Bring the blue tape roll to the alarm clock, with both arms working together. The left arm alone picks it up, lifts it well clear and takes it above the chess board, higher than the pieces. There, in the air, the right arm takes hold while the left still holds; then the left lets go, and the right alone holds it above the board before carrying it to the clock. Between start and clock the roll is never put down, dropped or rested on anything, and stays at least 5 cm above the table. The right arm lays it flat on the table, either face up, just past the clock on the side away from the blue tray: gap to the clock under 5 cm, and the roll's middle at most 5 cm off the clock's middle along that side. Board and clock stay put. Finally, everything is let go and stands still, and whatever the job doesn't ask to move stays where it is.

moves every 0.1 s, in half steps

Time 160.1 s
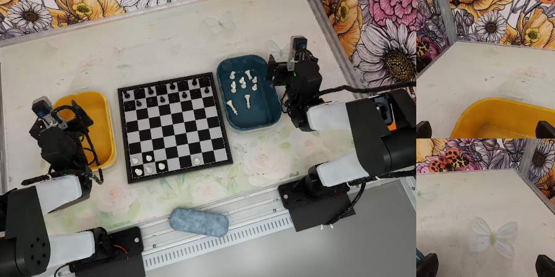C573 R555675370497534594600496504093 L391671322451525584587502550092

L495494488491500495500
L491488479482500491500
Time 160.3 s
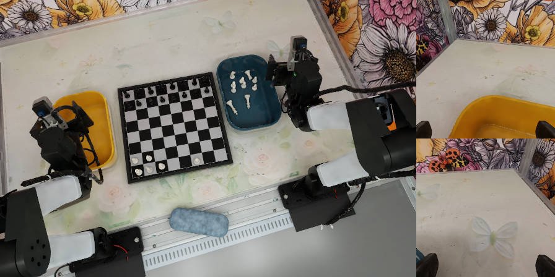C573 R555675370497534594600496504093 L391671321452528583587502550092

L480476459467502483500
L473472447455502475500
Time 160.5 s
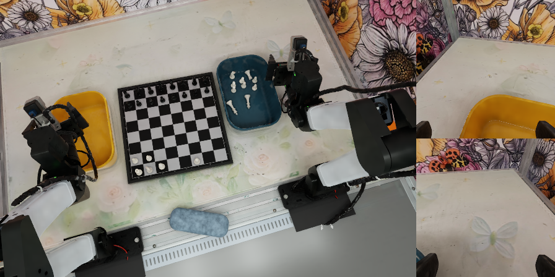C573 R555675370497534594600496504093 L388666319452532582587502550092

L471488432439504467500
L479514418424506458500
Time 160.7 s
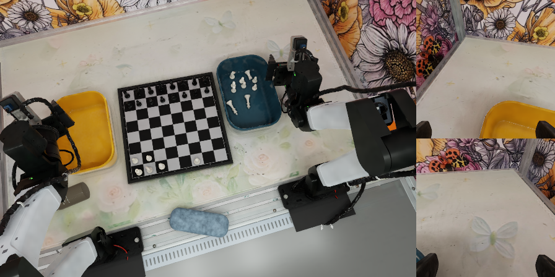C573 R555675370497534594600496504093 L384659315453541578586501551092

L488544401413510453500
L495554391410512450500
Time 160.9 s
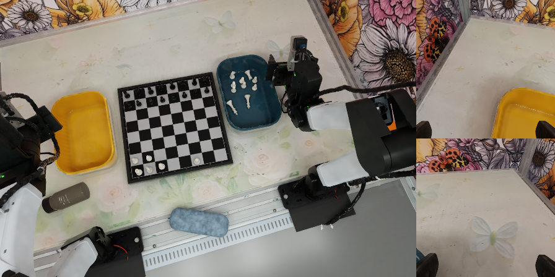C573 R555675370497534594600496504093 L380659309457558569586502552092

L499554384412514451500
L501550384414514450500
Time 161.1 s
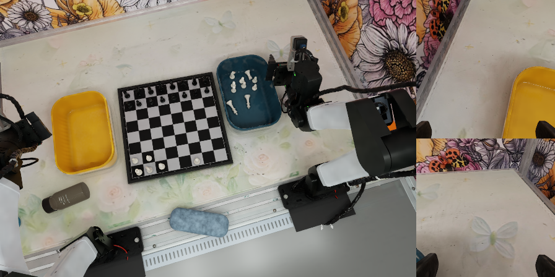C573 R555675370497534594600496504093 L376660302464574557586503551092

L505556383416514450500
L507554384418514451500
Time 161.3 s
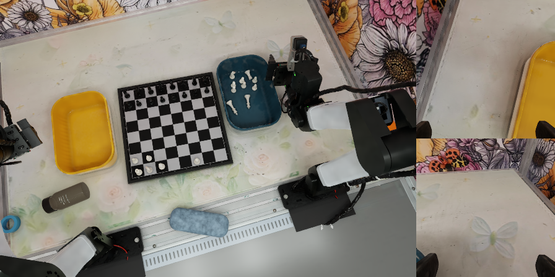C573 R555675370497534594600496504093 L374663295473587542587503550092

L511556393424514452500
L511554401431512456500
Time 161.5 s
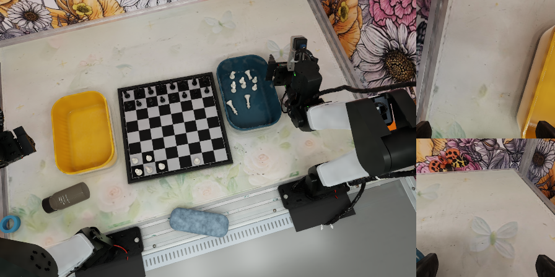C573 R555675370497534594600496504093 L372667289484595527588502548092

L516552419440512463500
L519546432448510469500
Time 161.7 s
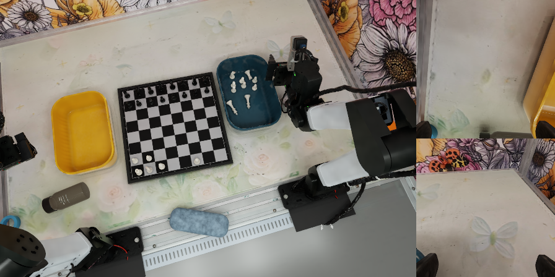C573 R555675370497534594600496504093 L372671285493599515589500546092

L518532451459508476500
L513522460467504483500
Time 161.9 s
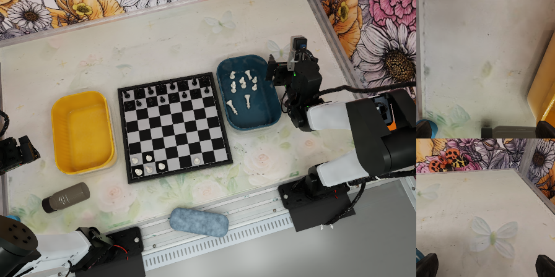C573 R555675370497534594600496504093 L373674283498600507590499544092

L511508468476502489500
L510502472484502491500
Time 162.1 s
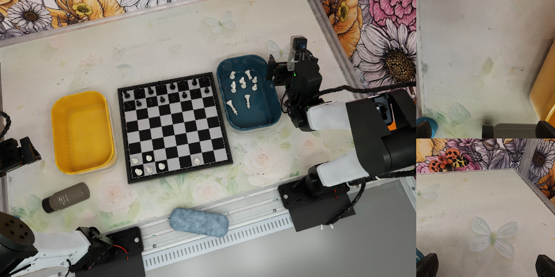C573 R555675370497534594600496504093 L373675283499600504590499544092

L509498475487502494500
L508496477487502494500
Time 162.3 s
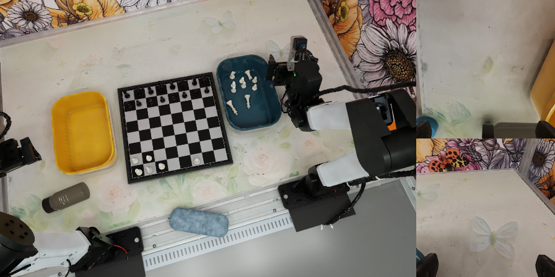C573 R555675370497534594600496504093 L373675282499600504590499544092

L508496477487500494500
L508496477487500494500
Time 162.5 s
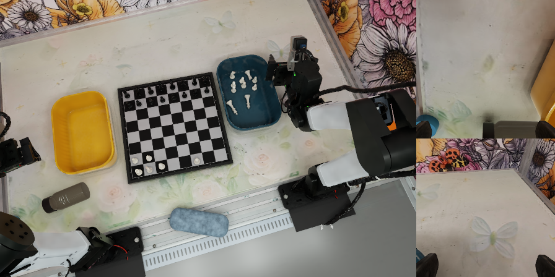C573 R555675370497534594600496504093 L373675282500600502590499544092

L509500482489500495500
L509502484493500496500
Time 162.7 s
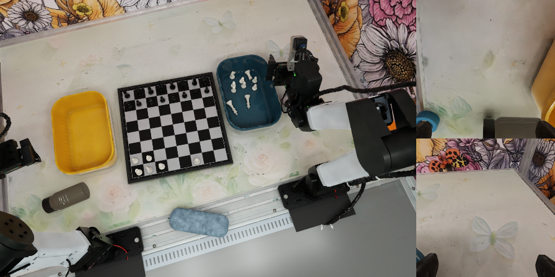C573 R555675370497534594600496504093 L373674281501600500590499543092

L505502489495500496500
L504500495
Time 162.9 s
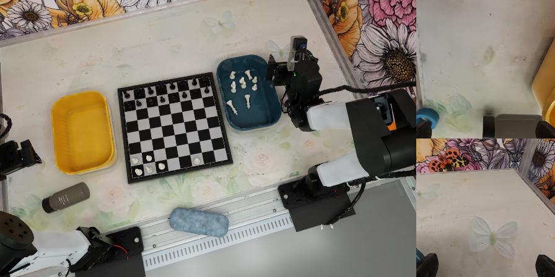C573 R555675370497534594600496504093 L374675280502600498590499543092

hold
hold
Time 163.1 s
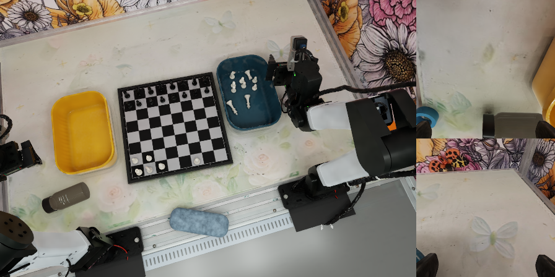C573 R555675370497534594600496504093 L374675279502600498590499543092

hold
hold
hold
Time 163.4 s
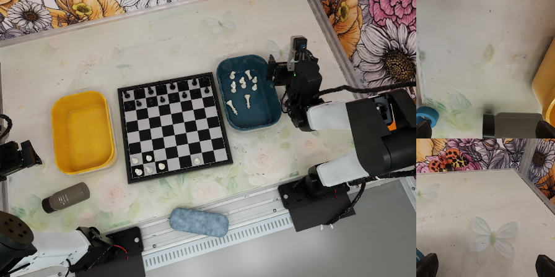C573 R555675370497534594600496504093 L374674279502600498590499543092

L494500492498510499483
L490500483496520501483
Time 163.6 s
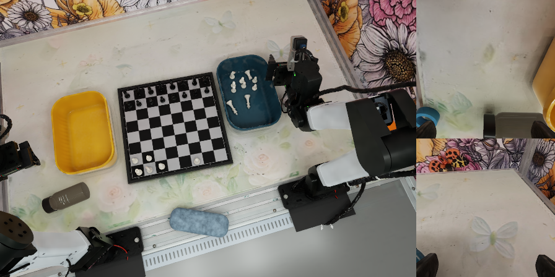C573 R555675370497534594600496504093 L374674279502600498591499542080

L483500464491536502491
L481500449485550500500
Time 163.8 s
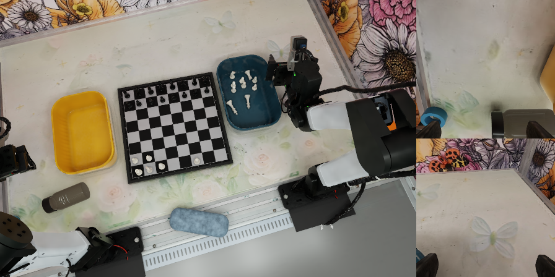C573 R555675370497534594600496504093 L372674277501600496594500535076

L478502438481562501500
L478504430479572500500
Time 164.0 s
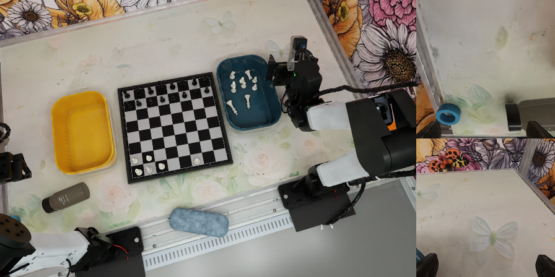C573 R555675370497534594600496504093 L369674272500600492598502521076

L476506427477578500500
L480510422475580499500
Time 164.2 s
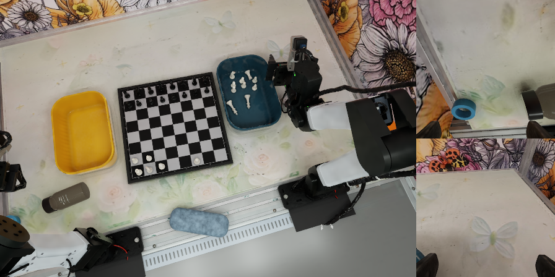C573 R555675370497534594600496504093 L367675267498599487600502504076

L480512422475582499500
L477512425477584500500
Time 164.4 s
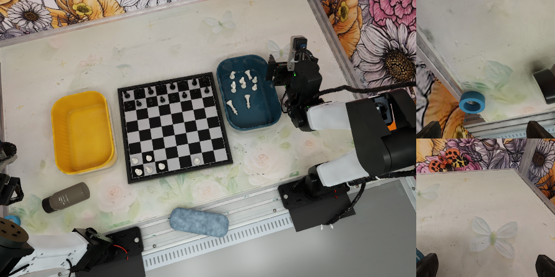C573 R555675370497534594600496504093 L365677260497598481599500485076

L474510435482580503500
L472512443484576506500
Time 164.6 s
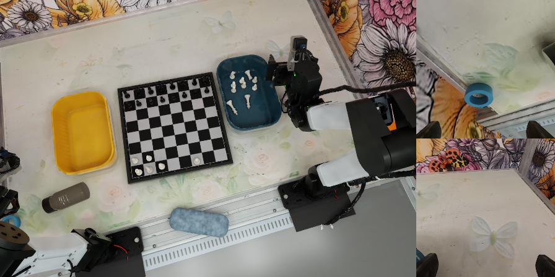C573 R555675370497534594600496504093 L363678255494597478595498468076

L474518449488560505500
L475524456490548506500
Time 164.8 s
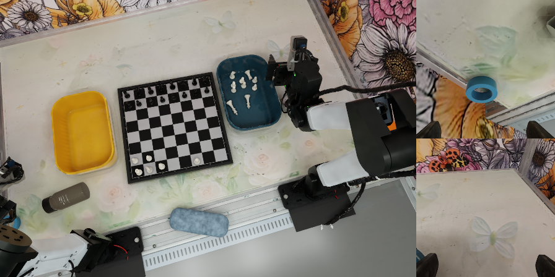C573 R555675370497534594600496504093 L362679252491597476590497457076

L478528467495532505500
L483526479498520506500
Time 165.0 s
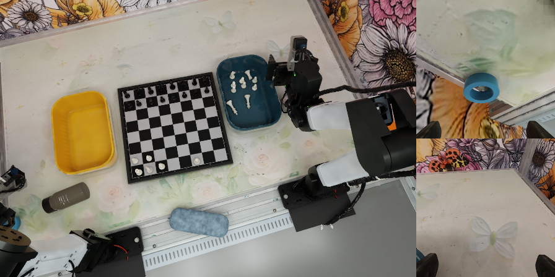C573 R555675370497534594600496504093 L360682248489596475586496449076

L488516492500512506500
L492508498500508506500
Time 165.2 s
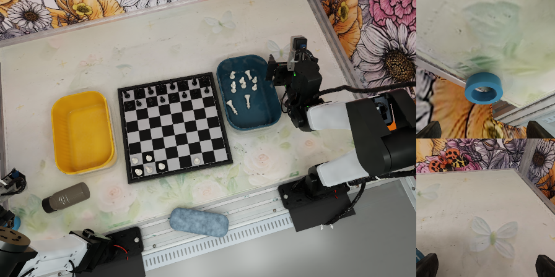C573 R555675370497534594600496504093 L359683247488596475584497446076

L498504499501504504500
L502504499
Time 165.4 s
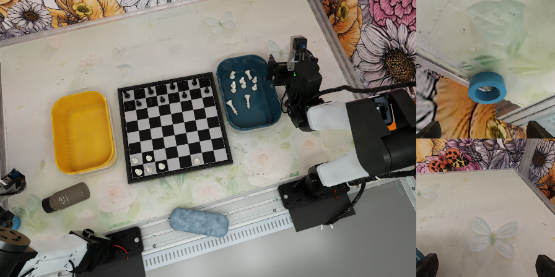C573 R555675370497534594600496504093 L359683248487596475584498446076

L505504497
L505504497
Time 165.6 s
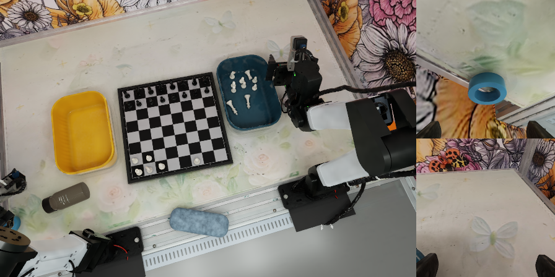C573 R555675370497534594600496504093 L359684247487596475584497445076

L505502497
hold
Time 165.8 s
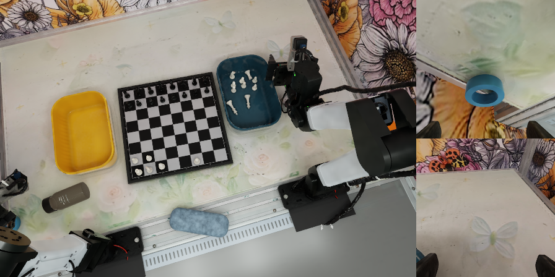C573 R555675370497534594600496504093 L359684247487596475584497445076

L500496500
L498496499
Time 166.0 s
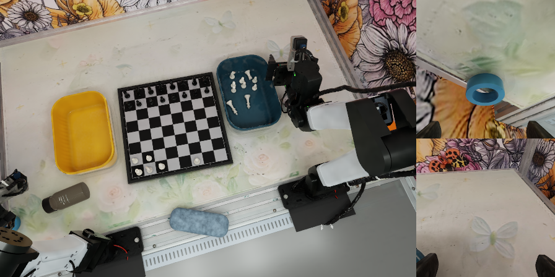C573 R555675370497534594600496504093 L359684247486596476584498445076

hold
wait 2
L499512496
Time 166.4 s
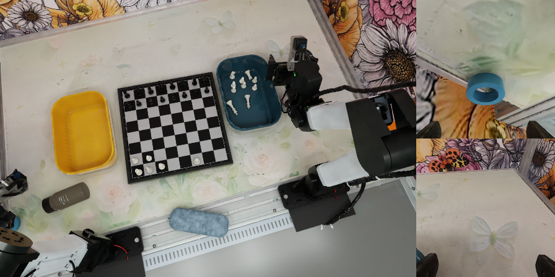C573 R555675370497534594600496504093 L359684247486596476584499445076

L498526493
L495546488
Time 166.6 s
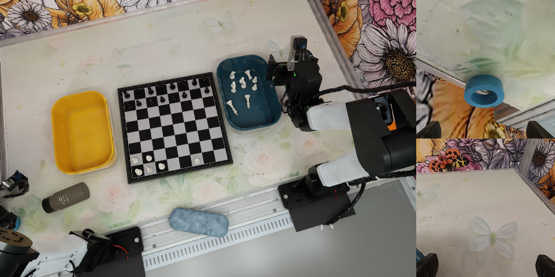C573 R555675370497534594600496504093 L359685247486596476584498445076

L489558487
L486558490
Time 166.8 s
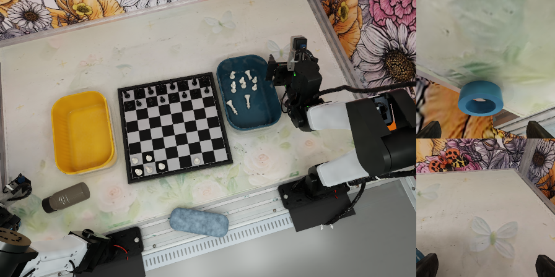C573 R555675370497534594600496504093 L359689245486596475584498446076

L486554492
L486540498
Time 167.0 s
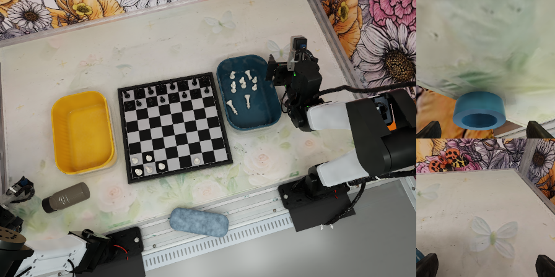C573 R555675370497534594600496504093 L359693244486596475584498446076

L488530499
L491520502500502500492
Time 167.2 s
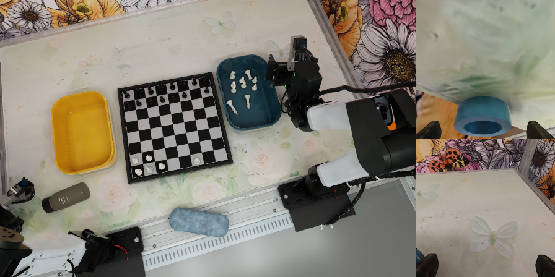C573 R555675370497534594600496504093 L358694244485596476584500445074

L498516501501502498492
L500514500
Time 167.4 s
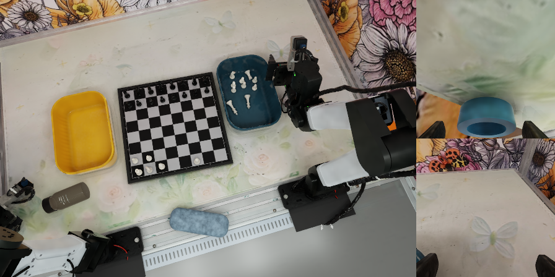C573 R555675370497534594600496504093 L357694244484596476584500445069

L502514499
L504514499
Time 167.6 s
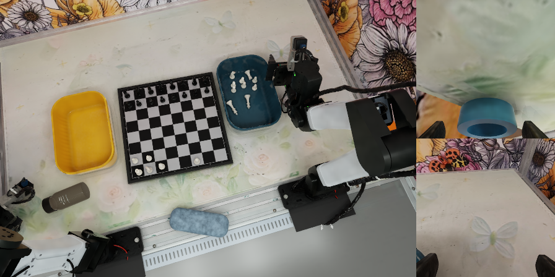C573 R555675370497534594600496504093 L357695244484596476583500445068

L504512499
L504508501499500498491
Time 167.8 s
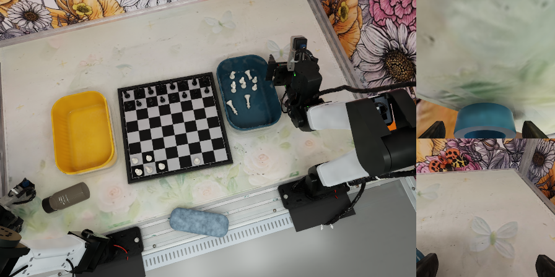C573 R555675370497534594600496504093 L357695244485596476583499445068

L502502501501500498491
hold
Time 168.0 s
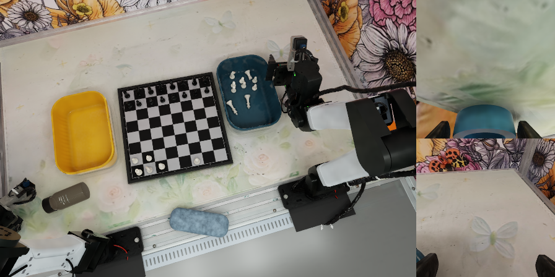C573 R555675370497534594600496504093 L357696244485596476583499445060

hold
hold
hold
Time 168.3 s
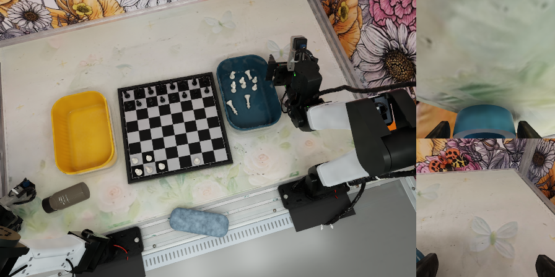C573 R555675370497534594600496504093 L357696244485596476583499445060

L501500502500500500460
L499502502500498500460
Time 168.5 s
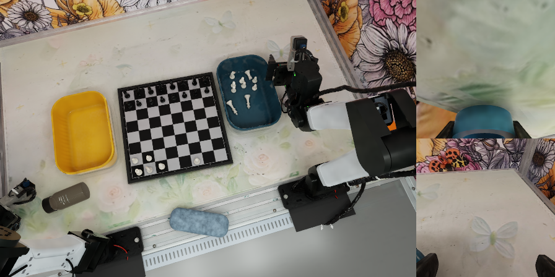C573 R555675370497534594600496504093 L357696244485596476583499445047

L500502500500498500460
L499500502500500500460
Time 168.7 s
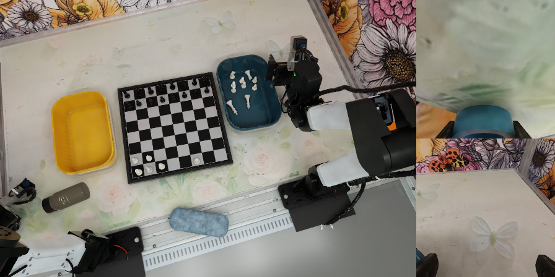C573 R555675370497534594600496504093 L357696244485596476583499445047

L499500502500500500460
hold
R496478499508500502500 L498484506
R490458497514498502500 L497466510
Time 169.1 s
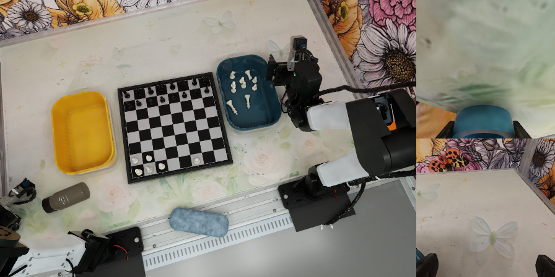C573 R555675370497533594600496504093 L358695244486596475583498445047

R478432490522490518500 L498426524
R463412484526480534500 L498394537
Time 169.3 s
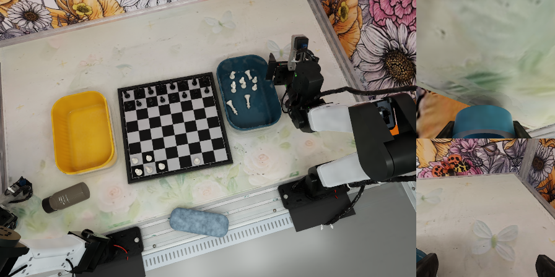C573 R554671369495530595600499506093 L356691245486596475583498445047

R441406473526468551500 L516364562511502491490
R424410469521460560500 L540352575523504477490
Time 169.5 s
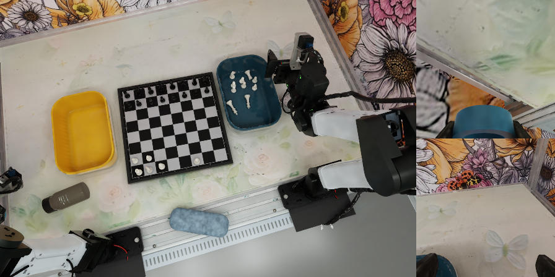C573 R551665367485523596599510513093 L354681251485596478582500443047

R412424459512456563500 L575362589531506463490
R403432455505452566500 L608378598534508453490
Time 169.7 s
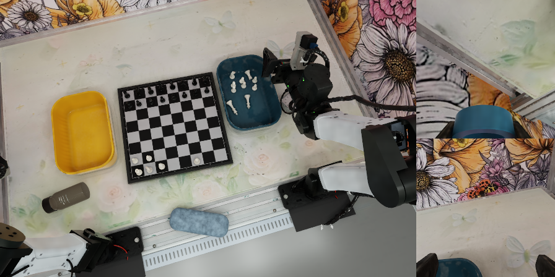C573 R545660365473517595594523523093 L356670259489599487580501441047

R398442449498450566500 L641406605536510446490
R398448447492450566500 L655422607537510442490
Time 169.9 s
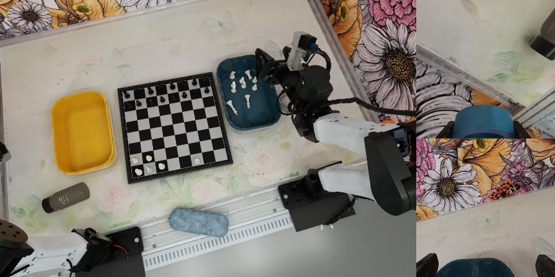C573 R537656361460513591587538533093 L364663268499600497577498437047

R399454445485450562500 L666438604537508442490
R399454443481450561500 L668444604538508444490
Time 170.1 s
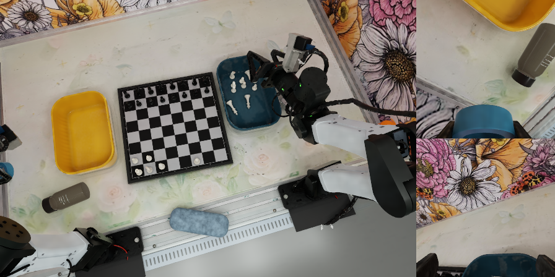C573 R530655358448511584576551540093 L375659277513599504574493433047

R401456444476450558500 L671448601540506447490
R401456444473450555500 L670446598543504450490
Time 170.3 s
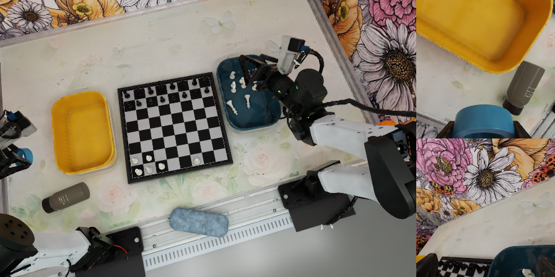C573 R522654353437510577563564544093 L387657285525596512570491429047

R403456446469450552500 L674450593545504448490
R402454448468450549500 L677456590545504448490
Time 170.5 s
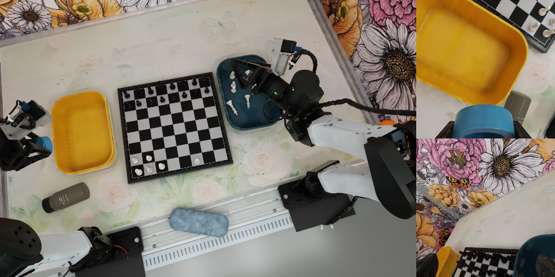C573 R517653350429509570553572545093 L397655290533593517568490427047

R404458451464450546500 L674462591547504449490
R404464451462450541500 L669460594549504449490
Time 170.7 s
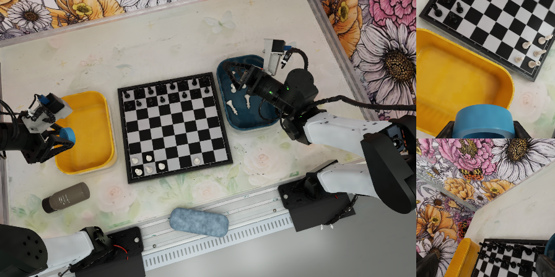C573 R508652345419507558537583541093 L414655297547585525563488423047

R404466449458452538500 L667460594551502450490
R406466449457452534500 L665456595552502448490
